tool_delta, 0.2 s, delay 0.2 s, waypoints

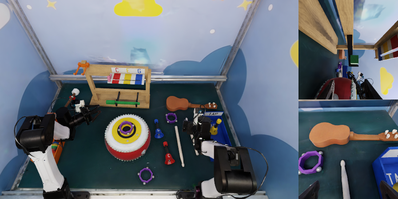R 259 812 508, 3 53 84, 100 -1 -3, 95. L -282 777 566, 78 8 63, 8 -100 3, 47. Camera 893, 1 77 64, 100 -1 0

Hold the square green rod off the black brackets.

R500500500 L498512521491494498501
